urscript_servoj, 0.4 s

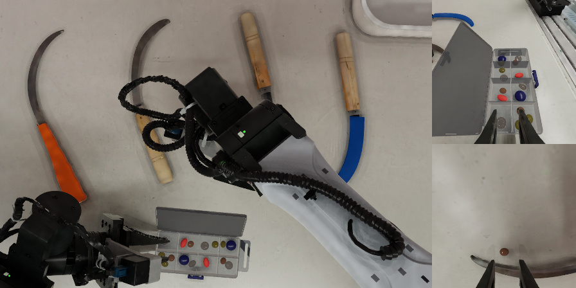R joints 39 121 88 -57 2 -34, 308 -63 28, 1 -4 -100, 96 -28 2, 25. L joints -30 92 15 27 52 46, 156 63 33, -6 -88 -47, -100 8 -2, 24. Camera 277 0 676, 7 -3 -100, 0 -100 4
servoj([0.6857, 2.1097, 1.5385, -0.9978, 0.0430, -0.5995]) # right
rq_move(189) # right
servoj([-0.5184, 1.6024, 0.2655, 0.4635, 0.9129, 0.7994]) # left
rq_move(191) # left

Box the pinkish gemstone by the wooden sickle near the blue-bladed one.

servoj([0.6697, 2.1162, 1.5250, -0.9814, 0.0016, -0.6177]) # right
servoj([-0.5227, 1.5956, 0.2642, 0.4482, 0.8998, 0.7961]) # left
